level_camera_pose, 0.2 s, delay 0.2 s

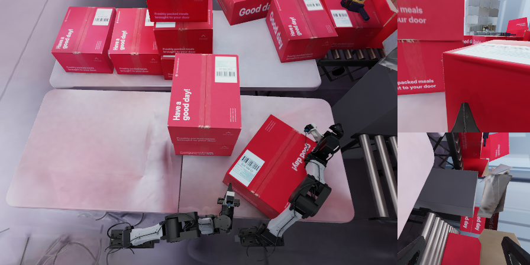R 670 1042 496, 65 20 74, 12 -98 17, 94. L 157 1126 244, 15 -6 99, 99 -3 -15, 0. Camera 1248, 1 91 42, 100 -1 0
R668761374565520574512402517094 L539781311515494599599497485000

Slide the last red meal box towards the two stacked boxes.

R668763368568527568516404522094 L540785314512495599599502488000
